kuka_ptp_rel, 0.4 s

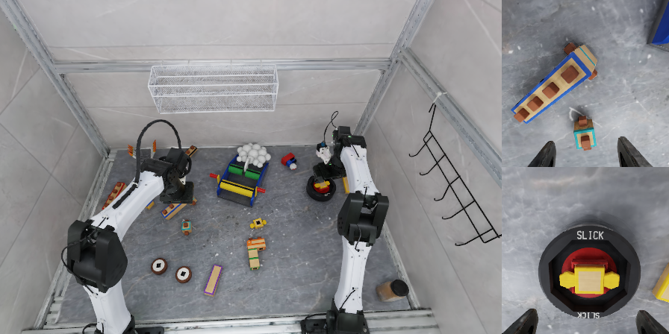R joints -8 136 131 -76 -4 -22, 495 -366 98, 17 5 -99, 24 -97 -1, 77. L joints -20 112 99 -64 -2 -17, 403 169 125, 22 -4 -97, -4 -100 4, 49. Camera -67 -30 912, 61 -4 -79, -5 -100 2

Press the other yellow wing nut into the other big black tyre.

R: PTP_REL {A1 -0.06, A2 -0.85, A3 -1.32, A4 0.71, A5 0.00, A6 0.03}
R: GRIP(78.2)
L: PTP_REL {A1 -2.84, A2 1.47, A3 0.58, A4 2.97, A5 5.08, A6 11.40}
L: GRIP(50.8)
